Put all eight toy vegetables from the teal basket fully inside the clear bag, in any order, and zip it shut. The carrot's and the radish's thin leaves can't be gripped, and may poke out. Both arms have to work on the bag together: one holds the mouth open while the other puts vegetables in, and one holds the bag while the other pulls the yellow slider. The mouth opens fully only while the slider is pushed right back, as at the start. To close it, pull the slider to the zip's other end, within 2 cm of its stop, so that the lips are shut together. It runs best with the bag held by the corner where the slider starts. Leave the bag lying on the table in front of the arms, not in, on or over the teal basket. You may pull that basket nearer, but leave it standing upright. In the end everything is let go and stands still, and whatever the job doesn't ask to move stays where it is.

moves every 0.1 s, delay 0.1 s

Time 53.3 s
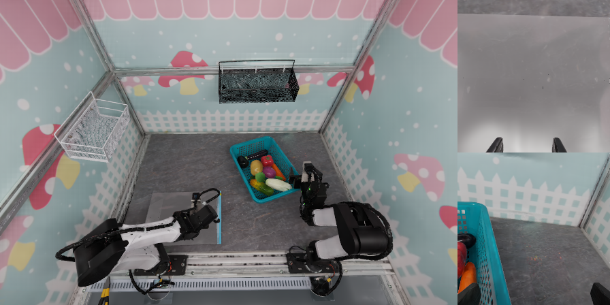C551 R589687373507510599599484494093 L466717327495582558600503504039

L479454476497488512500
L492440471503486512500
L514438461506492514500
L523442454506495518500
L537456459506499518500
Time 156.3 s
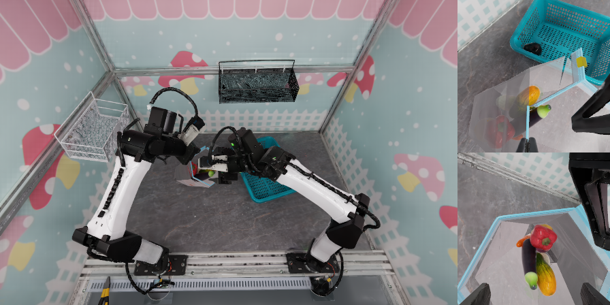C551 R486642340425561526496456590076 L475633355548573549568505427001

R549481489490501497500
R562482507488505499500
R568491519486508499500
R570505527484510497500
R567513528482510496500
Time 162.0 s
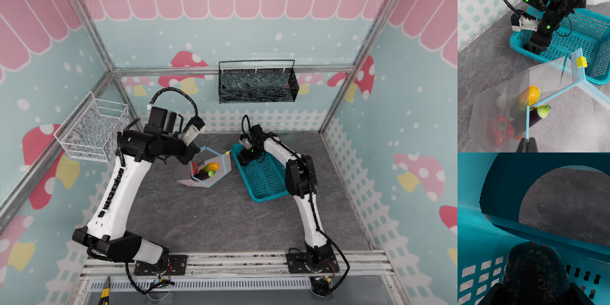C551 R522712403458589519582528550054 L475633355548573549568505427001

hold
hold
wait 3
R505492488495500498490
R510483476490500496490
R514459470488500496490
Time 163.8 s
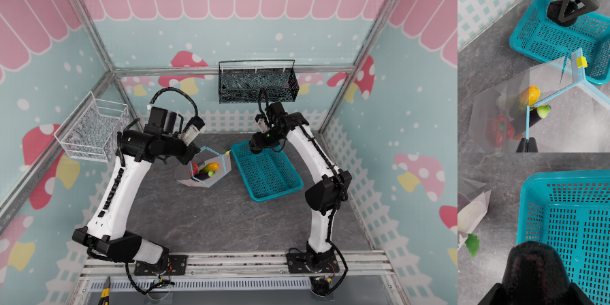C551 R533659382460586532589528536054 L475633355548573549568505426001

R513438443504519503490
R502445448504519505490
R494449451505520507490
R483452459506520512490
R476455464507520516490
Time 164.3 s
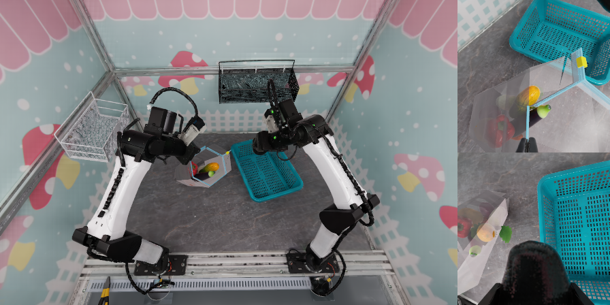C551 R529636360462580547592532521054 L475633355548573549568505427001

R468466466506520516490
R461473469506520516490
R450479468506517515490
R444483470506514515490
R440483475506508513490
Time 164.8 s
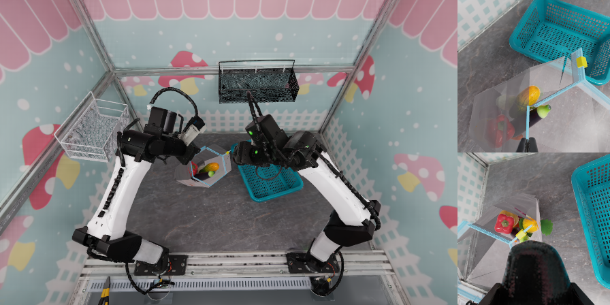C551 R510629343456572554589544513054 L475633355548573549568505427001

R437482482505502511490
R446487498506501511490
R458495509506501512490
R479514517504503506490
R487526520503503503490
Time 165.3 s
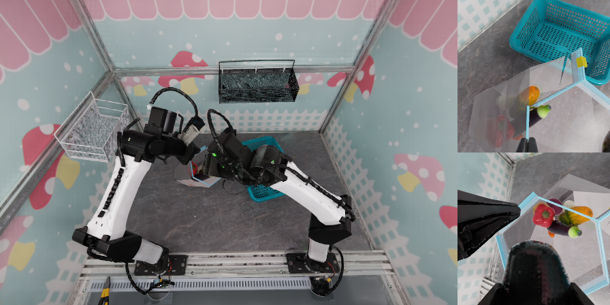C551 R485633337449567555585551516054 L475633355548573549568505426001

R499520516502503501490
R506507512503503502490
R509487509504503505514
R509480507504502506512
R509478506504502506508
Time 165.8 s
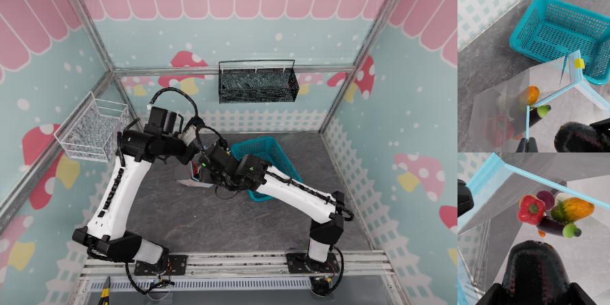C551 R483645339453570554587547515065 L475633355548573549568505426001

R510481505504502505500
R510483505503502504500
R510484505503502503500
R508485504503502503500
R505489503502501502500
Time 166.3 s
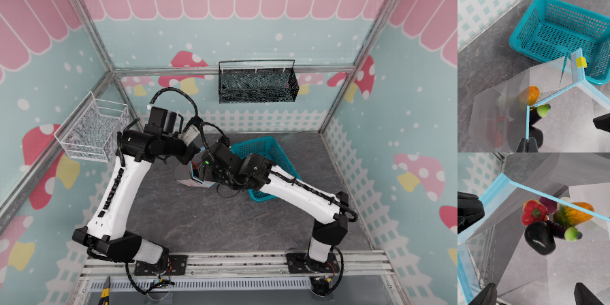C551 R484643340452568555586549514066 L475633355548573549568504426001

R502494502
R500498502
hold
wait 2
R508498490498499497500
R517496479495498494500
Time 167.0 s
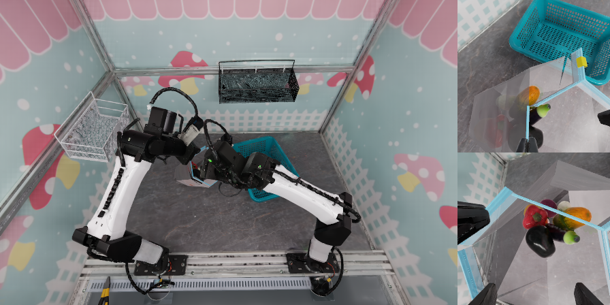C551 R485640340451567556585550514065 L475633355548573549568504426001

R536491469489494494492
R553488462484491494492
R560489463477488499484
R559490468474486503484
R547497481468486510484
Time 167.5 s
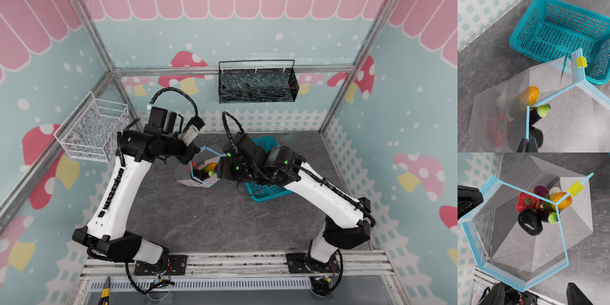C551 R500633334449572546585551513049 L475633355548573549568504426001

R531502485464485516490
R519508498459487522495 L503500502501498500500
R512511506456488527500 L506500503502495499500
R507517514454490528500 L512504500502495499500
R500524520452491528500 L517507497502495499500
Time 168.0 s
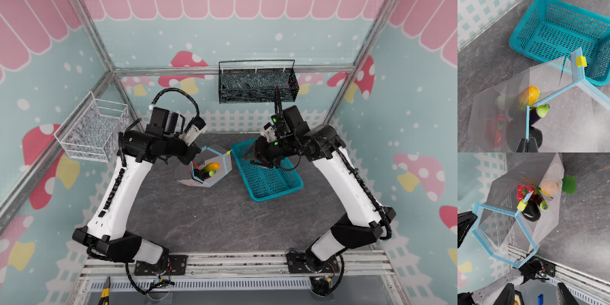C551 R519630344428567518566574488035 L478634355548573549569504427001

R497530525453493525500 L519509493502497500500
R499530527455495523500 L519510490502499500500
R500524520466497517500 L515507491502500500500
R500516515475498513500 L510505493502500500500
R496503500485497510500 L505500498
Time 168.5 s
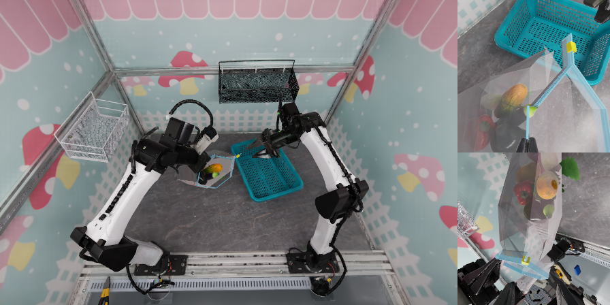C551 R523644361416555495551573455035 L485640350547574547567504426001

R494496493489496508500 L502498500
R494497489490496507500 L500497501
R495498490490496506500 L500497501
R495501490489497505500 L500497500
R495502491489497505500 L500497500
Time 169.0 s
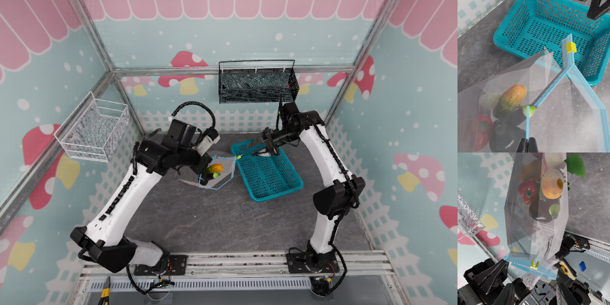C551 R522642361415552493549574454035 L486640350547574548568505427001

R496502493491498504500 L500497500
R497501494493498503500 L500498500
R498500496496499502500
R499500497
hold
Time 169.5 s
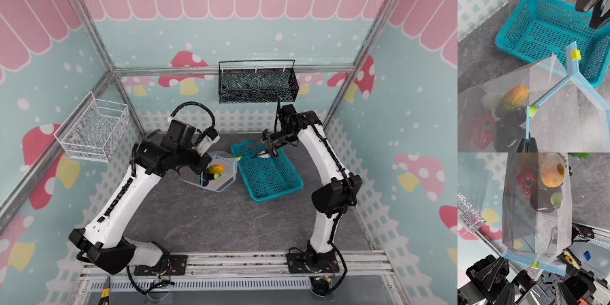C551 R521642359413548487547572449035 L486639350547573550568506427001

hold
hold
hold
R496505501498501497494
R493509502495502495494
R487514503493502493492
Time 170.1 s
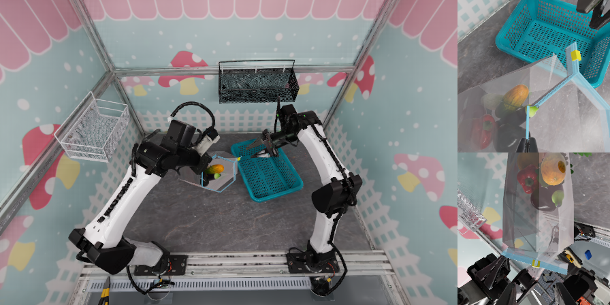C551 R521642359413547487547572448032 L486639350547573550568506427001

R481518504492502491495
R479517503494501491500
R482513502497500492500
R488507502500500494500
R492504503502500495500
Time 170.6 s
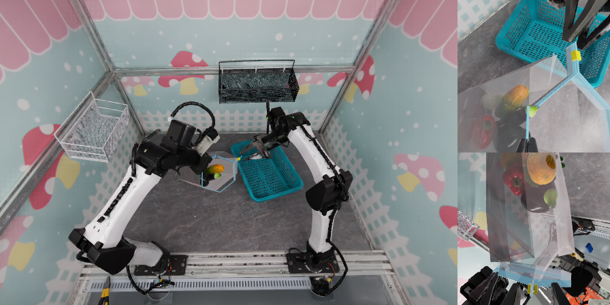C551 R515647358416550480551563442026 L486639350547573550568506427001

R495504503502501495500
R497504503502501496500
R499504503502501496500
R499504504503501496500
R499504504503501496500
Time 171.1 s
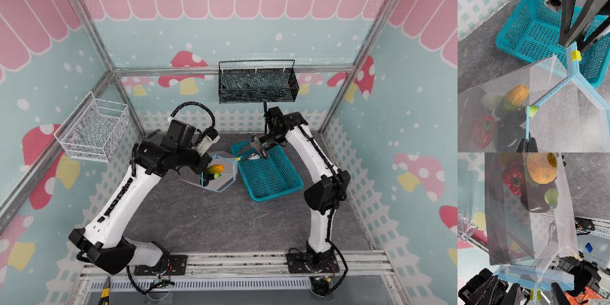C551 R513648358417551480552562442026 L486639350547573550568506427001

R499504504503501496500
R499502504502501497500
R499501503
R500501503
R500501501
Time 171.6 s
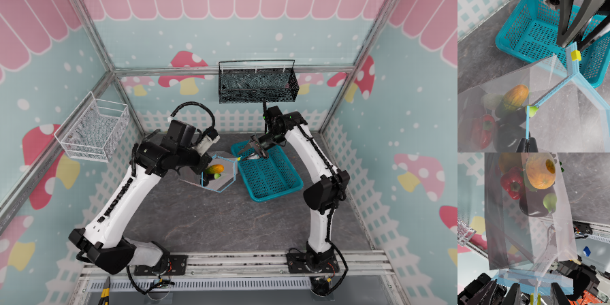C551 R513648359418554481554561442026 L486639350547573550568506427001

hold
hold
hold
R499499500500500501474
R499499500500500501474
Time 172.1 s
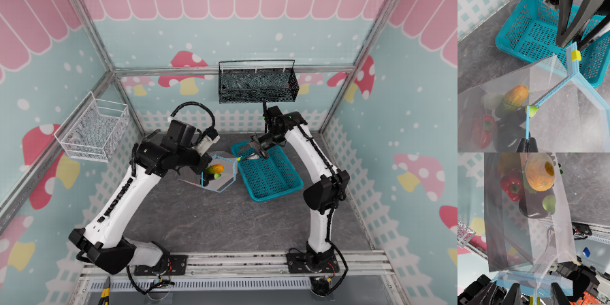C551 R513649359418555482554561442009 L486639350547573550568506427001

R500499500500500501491
R499497498 L499503499
R499497498 L499503500
R499497498 L499502500
R499497498 L499502500
R499497498 L499502500
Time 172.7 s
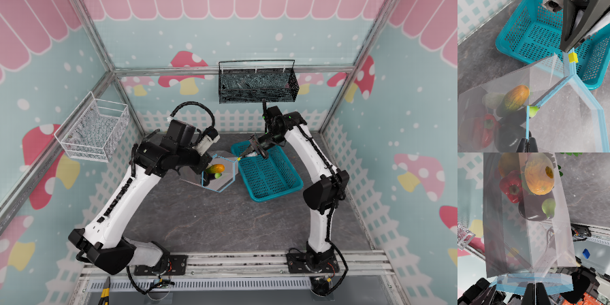C551 R513649359419556482554561442002 L486639350548572550568506427001

R500497498 L499502500
R500497497 L499502500
R500496497
R500496498
R501496497
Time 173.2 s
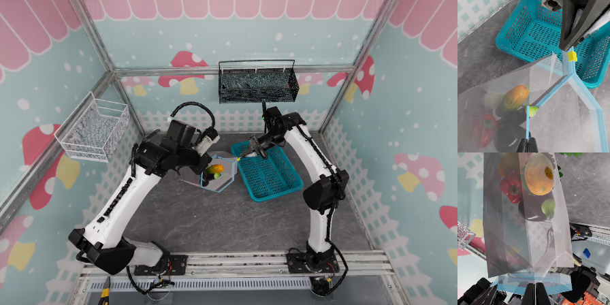C551 R513650359418555482554561442001 L486639350547573550568506427001

R501496497
R501496498
R501496498
R501496498
R500496498
R500496498
R500496498 L501500500499501499524
R500496498 L501500500499501499524
R501497498 L501499500500501499516
L500494500
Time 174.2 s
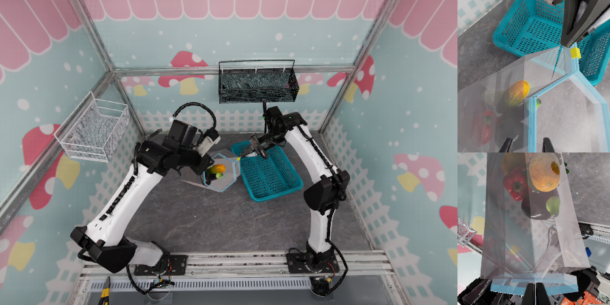C551 R513648359418554482553562443001 L486641350547574547567504426023

L499494500
L499494500
R500502501 L486490501508494507500
L473485502513489515500
L483480502521486522507
L496475503526485526507
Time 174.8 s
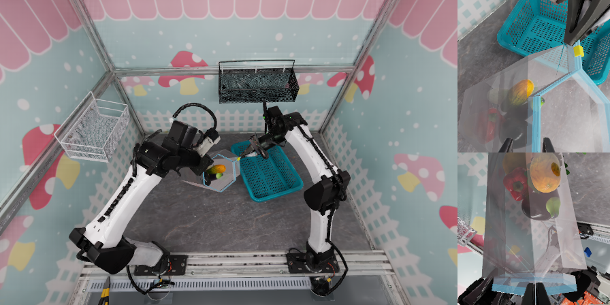C551 R513648359418554482553562442001 L484639349539574555570515430026

L521482503527488526500
R500502501 L536490506526490526500
R500502502 L547502507522492525500
R500502502 L554505506520495522500
R500502502 L544501503515497514500
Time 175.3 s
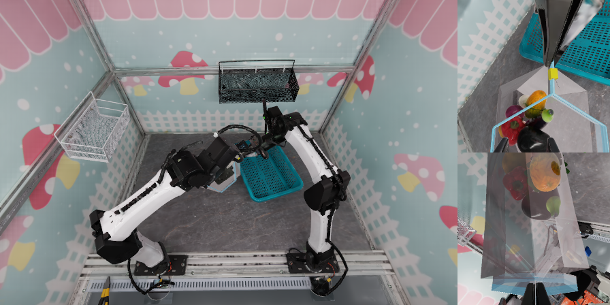C551 R513648358418554481553562442001 L501638346519568571557551436030

R500501502 L533497501511498507500
R500501502 L514491503508497502500
R500501502 L504490503507496500500
R500502502 L499492503505496500500
R500503501 L500494502504497500500
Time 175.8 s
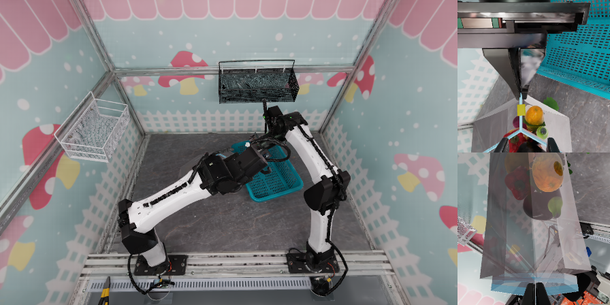C551 R513648358417553482553562443001 L512640346514563576551562440030

R500503501 L500494502504497500500
R500503501 L500495501504497500500
R500503501 L501496501503498500500
R500503501 L501498501
R500503501
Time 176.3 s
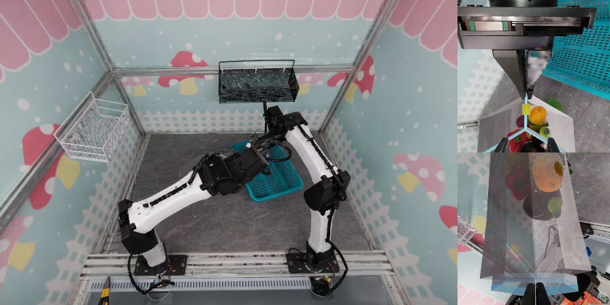C551 R513648358417553482553562443001 L512639346513561578552563442030

R500503501
R500503501
R500503501
R500503501
R500503501 L503502505501501498500
R500503501 L506502510501503497500
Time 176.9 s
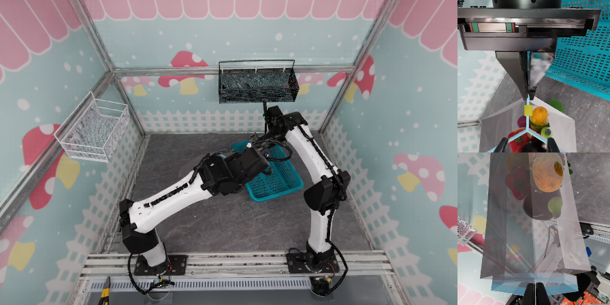C551 R513648358418553482553562443001 L512638347512560579552564443030

R500503501 L503508516501503498500
R500503501 L498514519
R500503501 L495517518499501500500
R500502501 L495513514499501500500
R500502501 L496506509
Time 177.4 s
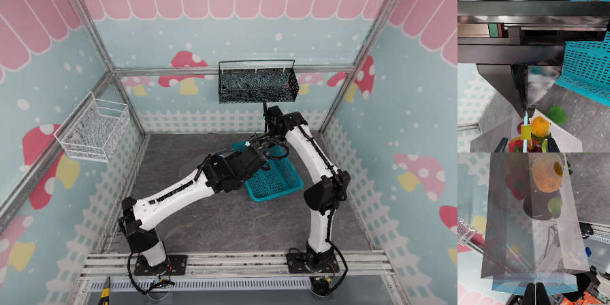C551 R513648359418554482553563443001 L513644353511559580552565444030

R500502501 L495505506498502499500
R500502501 L495504503
R500502501 L496501500
R500502500 L496501499
R500502500 L496501499
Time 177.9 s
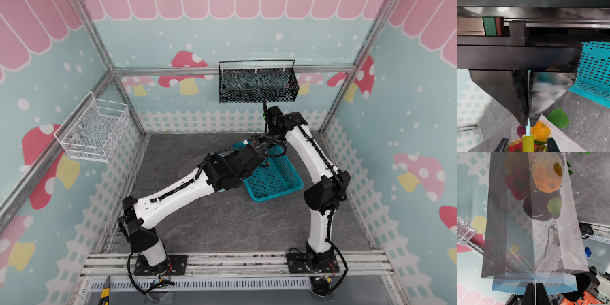C551 R513648359418554482553563443001 L512645355511560580552564444030

R500502500 L496501499
R500502500 L496501499
R500502500 L496500498
R500502500 L498499498
L499498499
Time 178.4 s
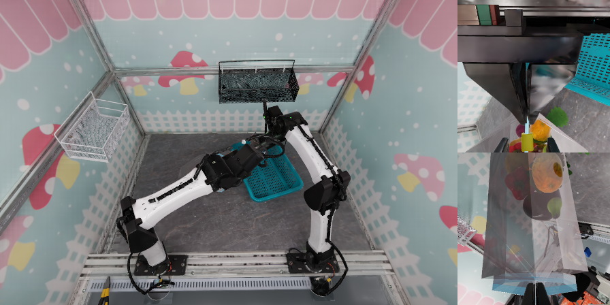C551 R513648359418554482553562443001 L511645355513561578552563443030

hold
hold
hold
hold
hold
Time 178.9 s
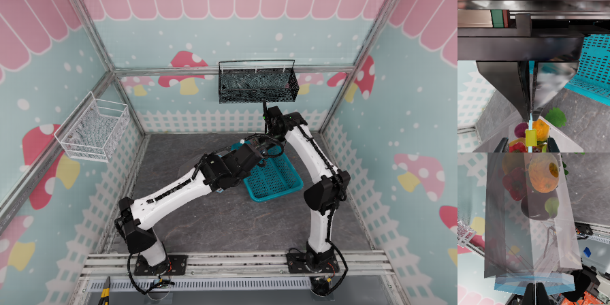C551 R513648359418554482554562442001 L511645354513561578552563442030

hold
L501502500
L501504501
L501504501
L501503501
L501501501501499500470
L501501500501499500470
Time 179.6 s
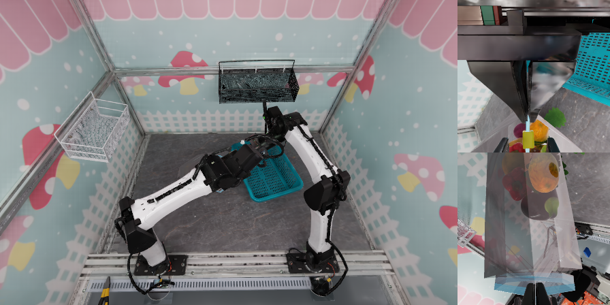C551 R513649359418554482554562442001 L511646355513561578552563442021

L500501500500499500488
L500501500500499500491
L500501500500499500491
L500501500500499500491
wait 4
L496500498
L493501495
L487501490
L480500485
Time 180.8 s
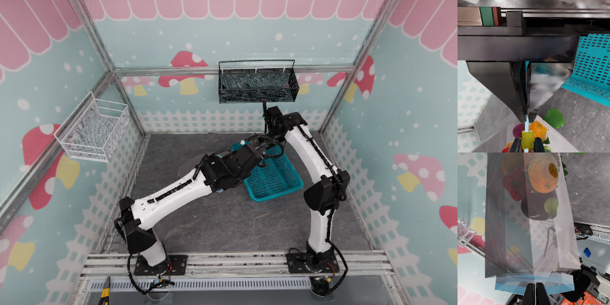C551 R513649359418554482554562443001 L511647354513561578552563442010

R501498500 L475499482500498502491
R502497501 L473498479
R503496502 L470499476500499503491
R503496502 L467498474500499504491
R503497502 L464498472500499504491
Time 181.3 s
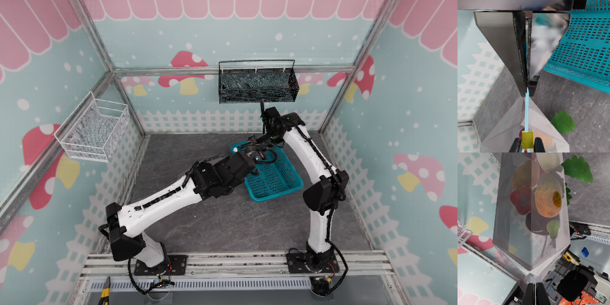C551 R512649358419555481555561443001 L505647348513560579554562443010

R503497502 L463498472500498504491
R502497501 L463499472500498504491
R501498500 L462499473500498504491
L462500473500497504491
L462500474500497504491
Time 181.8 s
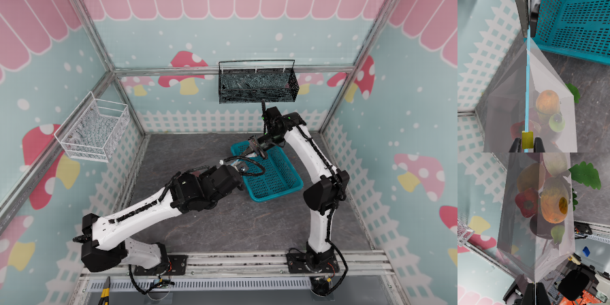C551 R512649358418554481554562443002 L493646337513561578553562443010

L462501474500497504491
L461501475500497504491
L460501475500496504491
L459501475500496504491
L459502475501495504491
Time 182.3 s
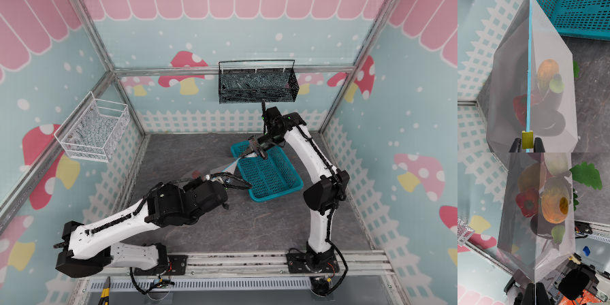C551 R512649358418554480554562443002 L482646326512561578553562443010

L458502476501495504491
L461501478501496503491
L465499480501497503491
L476499485502499502491
L486498489502501502491
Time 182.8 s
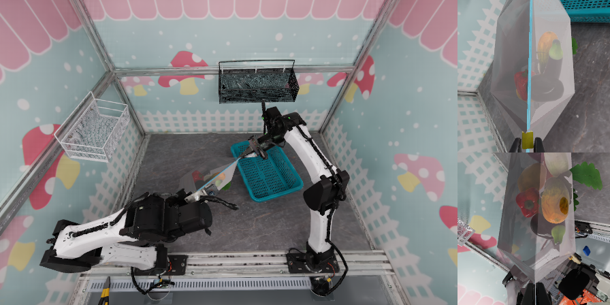C551 R512649357418553480554562443002 L473646317513561578554562443010

R501500502 L488498494502500503491
R502500504 L487498497501500504491
R502500504 L487499499501500504491
R502500505 L488499499501500504491
R502500504 L488499499501500504491
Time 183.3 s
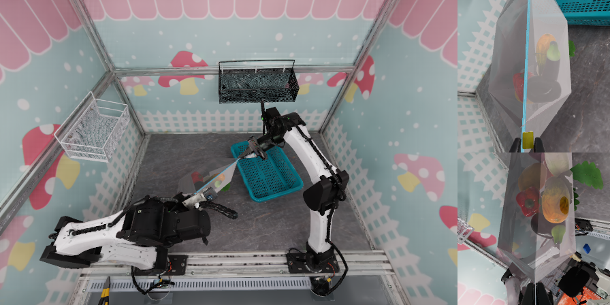C551 R512648357418553479554561442001 L473645316515560579555561443010

R502500504 L488499499501500504491
R502501504 L488499499500500504491
R502501504 L489500499500500504491
R503501505 L489500499500500504491
R502501505 L489500499500500504491
R502501504 L489500499500500504491
R503501505 L489500499500500504491
R503501505 L489500499500500505491
R503501505 L489501499500500505491
R503501505 L489501499500500505491
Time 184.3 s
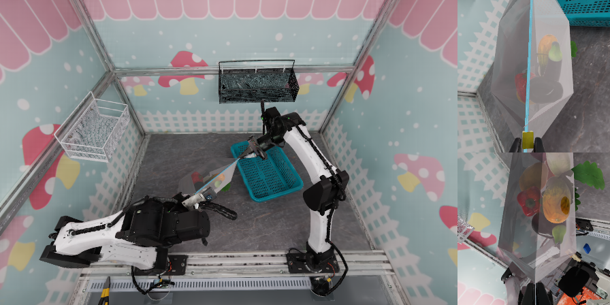C551 R511648357418553479554562443002 L473645316515559579555562444010

R503502504 L489501499499500505491
R503502504 L489501499499500505491
R503502504502501498528 L490501499499500505491
R502502504502501498528 L490501499499500505491
R501501503501501499519 L491501499499501504491
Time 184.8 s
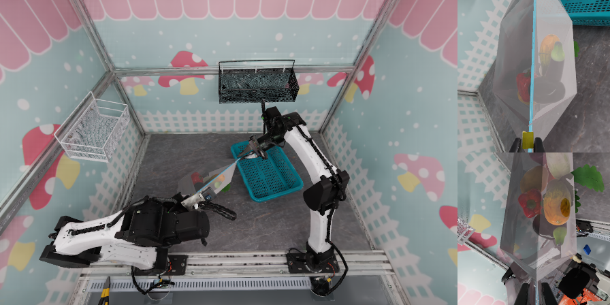C551 R513648359418554482553562442019 L471645316513559579555562444010

R494500493
R491499489498496501500 L505501500
R491499489498496501500 L507500500
R499499495498499501500 L507500500
R509499503498502501500 L507500499
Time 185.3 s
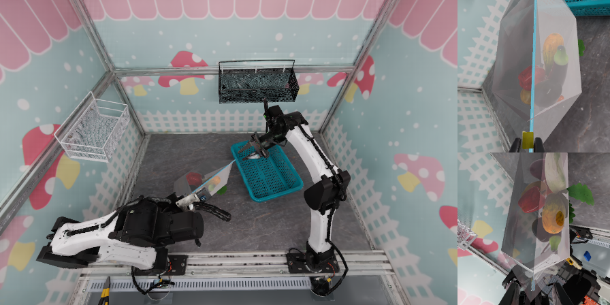C551 R513649360418555484554562443029 L468645315512560579552564444010

R523499514498507501500 L508502502501500497491
R532499520498510501500 L509504504503499495491
R539499525498512501500 L508515507506497496491
R538499524498512501500 L506526510508496498491
R529499516498508501500 L502536514510494502491
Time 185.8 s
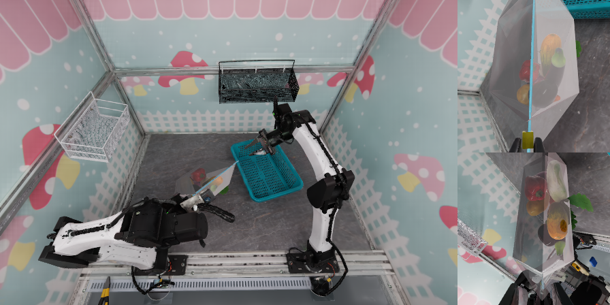C551 R524649368417555494546562437029 L471649316512558581553565445010

R520499510498506501500 L499543515510494504491
R511499504498503501500 L497546516511493506491
R506499501 L497546517511493506491
R504499500 L498542518512494505491
R504499500 L499540519512494504491
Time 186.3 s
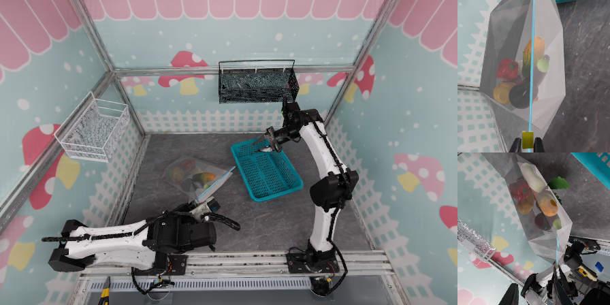C551 R528649371417555497543562435029 L470670321502552586549574454010

R504499500 L499538521513495503491
R504499500 L500536522513495502491
R503499500 L498535523513494502491
L498533523513494502491
L494531522513494503491
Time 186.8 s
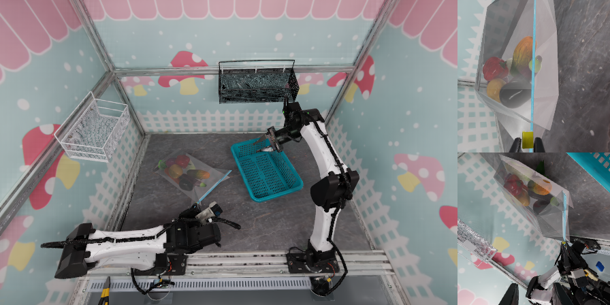C551 R529649371417556498543561434029 L468689327493544590543582463010

L492529520512494503491
L489524516509494504491
L488522511507495504491
L487517506504496504491
L486514503502496504491
